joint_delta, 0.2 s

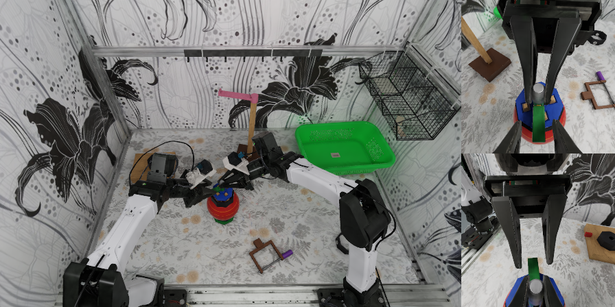R joints 35 111 88 -18 -63 -39, 299 92 223, -24 92 -31, 97 25 0, 16. L joints -11 71 56 -35 44 40, 284 134 217, 33 -76 -56, -93 -38 -3, 31. Camera -143 68 919, 63 0 -78, -1 -100 0

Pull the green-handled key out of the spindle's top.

R500500500500500500484 L489510479530492480499
